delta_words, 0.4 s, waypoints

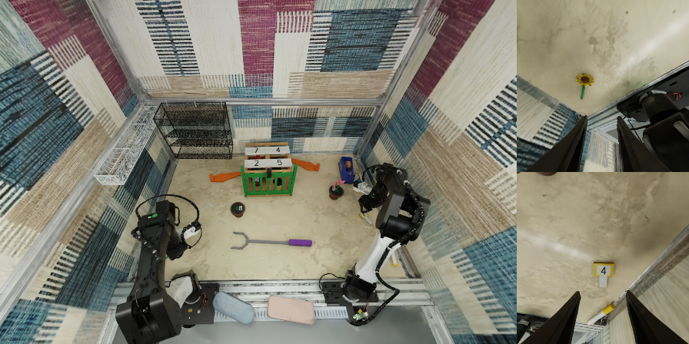R 496 830 452, 3 100 -7, 91 0 41, 62. L -335 774 246, -14 99 -5, 72 7 -69, 39. Camera 897, -2 77 64, 100 2 0

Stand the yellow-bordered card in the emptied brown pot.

R right 0 open 1 L left 47 down 30 away 32 tipnear 2 cw 18 tipright 1 close 1
